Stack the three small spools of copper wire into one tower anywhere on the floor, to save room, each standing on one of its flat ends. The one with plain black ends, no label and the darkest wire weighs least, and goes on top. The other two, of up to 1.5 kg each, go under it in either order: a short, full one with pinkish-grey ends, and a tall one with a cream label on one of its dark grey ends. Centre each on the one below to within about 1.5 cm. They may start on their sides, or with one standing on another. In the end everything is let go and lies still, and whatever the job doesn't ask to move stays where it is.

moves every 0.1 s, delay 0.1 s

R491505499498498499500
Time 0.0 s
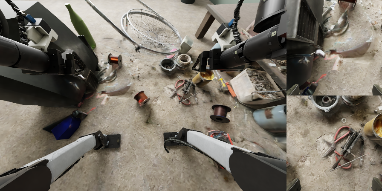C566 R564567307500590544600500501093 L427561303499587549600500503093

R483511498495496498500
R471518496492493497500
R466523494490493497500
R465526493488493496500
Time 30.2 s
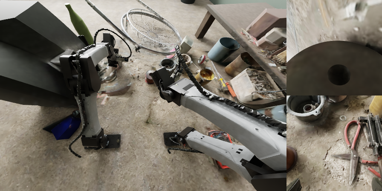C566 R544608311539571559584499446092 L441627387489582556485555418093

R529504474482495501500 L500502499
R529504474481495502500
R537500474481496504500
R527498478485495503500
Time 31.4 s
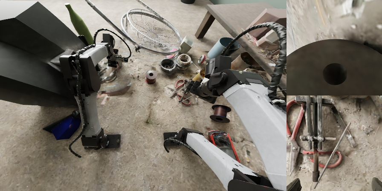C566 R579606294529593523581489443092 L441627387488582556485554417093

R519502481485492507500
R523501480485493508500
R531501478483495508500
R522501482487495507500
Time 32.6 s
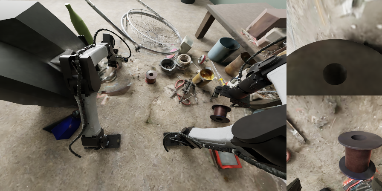C566 R610607282512599489583484447092 L441627387488582556485554417093

R511500482488496506500
R503499486491496506500
R501499487492496505500
R500499487492497505500
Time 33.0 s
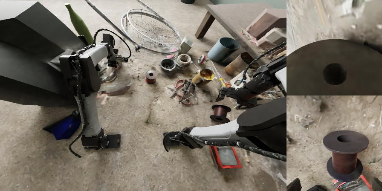C566 R616608279510598482584482448092 L441627387488582556485554417093

R502500487492498505500
R503500488492498505500
R502500488492498505500
R501500488492498505500
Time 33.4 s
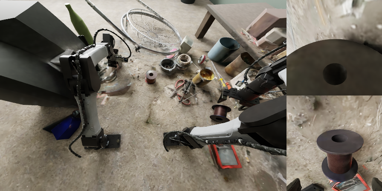C566 R618608277508597479584481449092 L441627387488582556485554417093

R499500489493498505500
R497500489494498505500
R495499490495498505500
R494498492495498504500
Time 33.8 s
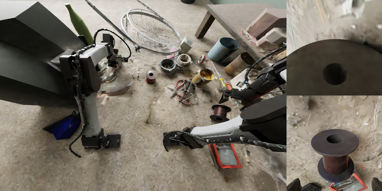C566 R620608276508597476584481449092 L441627387488582556485554417093

R493499492495498504500
R493499493495498504500
R493500493495498504500
R494500494496498504500
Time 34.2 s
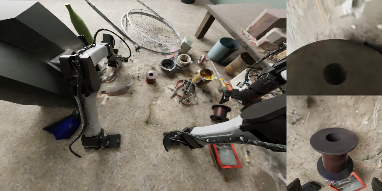C566 R620608276507597475584481450092 L441627387488582556485554417093

R496499496498498503500
R497499498
hold
hold
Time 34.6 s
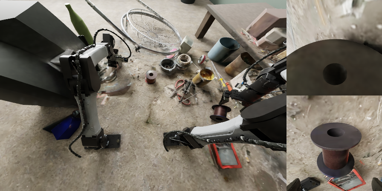C566 R619608274504596472586482452092 L441627387488582556485554417093

hold
hold
L500499500500500500460
L500499500500500500460
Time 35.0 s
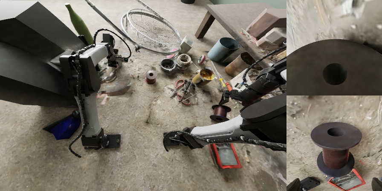C566 R619608274504596472586482452092 L441627387488582556485554417084

L500500500500500500460
L500500499500500500460
L500500499500500500460
L500500499500500500460
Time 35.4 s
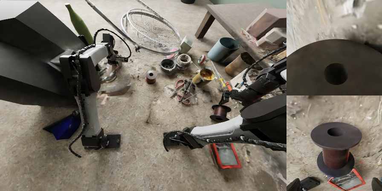C566 R619608274504596472586482452092 L441627387489582556485554417063

L500495499
L500490499
L500479499
L500467499
L500453499
L500439499
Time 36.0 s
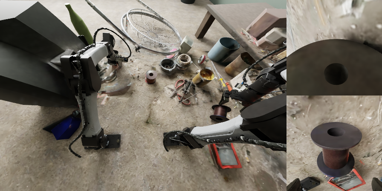C566 R619608274504596472586482452092 L441627386489584553484551416063

L499427502505499499490
L499427509510499499490
L498428516515499500490
L498428522519499500490
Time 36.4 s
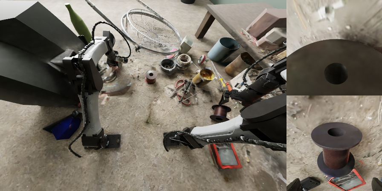C566 R619608274504596472586483452092 L441627381489591540484538409063

L498427527522499500490
L498427529523499500490
L498427530523499501490
L498429529523499501490
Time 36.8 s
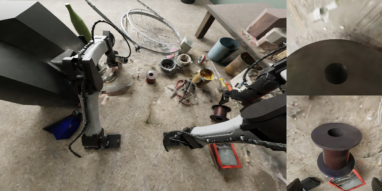C566 R619608274504596473586483452092 L441626380489592538484537408063

L498422526521499500490
L498428520518499500490
L498432514514499500490
L498452509511499501490
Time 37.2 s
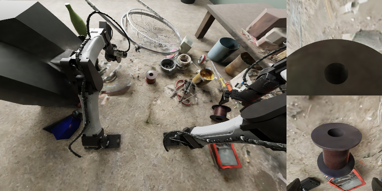C566 R619608274504596473586483452092 L441613385490587549485547413063

L498472504506499501490
L498490501503499501490
L498491502
L498488506505500501490
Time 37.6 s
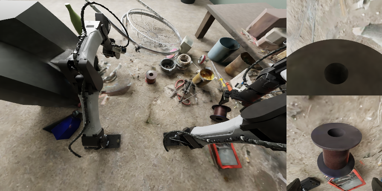C566 R619608274504596473586483452092 L441607385490586551485549414063

L498487508506500501490
L498487508506500501490
L498487508506500501490
L499488507506500500490
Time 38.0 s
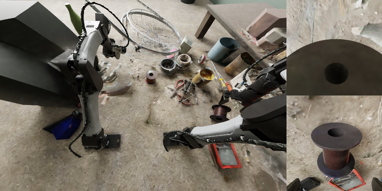C566 R619608274504596472586483452092 L441606385490585551485549414063

L499489505505500500490
L499491503503500500490
L499489499
L499487499
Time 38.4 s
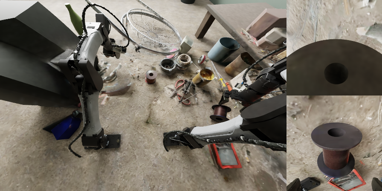C566 R619608274504596472586483452093 L441607387489584553485552416063

L499488499
L503485498503500497490
L506482496504500495490
L515481491504500489490
L523483489505500483490
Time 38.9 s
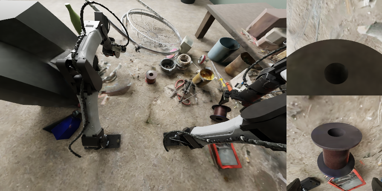C566 R619608274504596473586483452093 L441604386490583555486553416063

L533488488506501477490
L542493487506502472490
L548497488505503469490
L553498489505504467490
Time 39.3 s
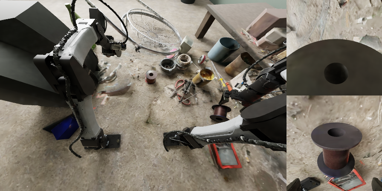C566 R619608274504596473586483452093 L446599379503582557497557418063

L555497491504505466490
L560496489504506465490
L564494488503508464490
L567493486502510463490
